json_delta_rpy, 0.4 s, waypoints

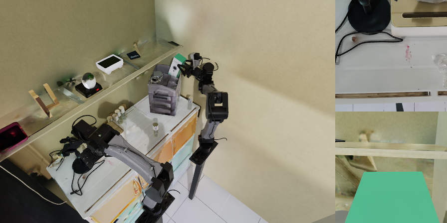R 358 -420 336, 97 13 21, 13 -99 2, 54. L 276 262 253, 46 -2 -89, -2 -100 2, 92. Camera -212 374 946, 45 -52 -73, -76 -65 0

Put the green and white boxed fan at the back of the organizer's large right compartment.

{"right": {"position": {"x": 9.2, "y": 0.4, "z": -0.9}, "rotation": {"roll": 0.5, "pitch": 3.5, "yaw": 0.4}, "grip": 0.15}, "left": {"position": {"x": -0.1, "y": -0.1, "z": 0.0}}}
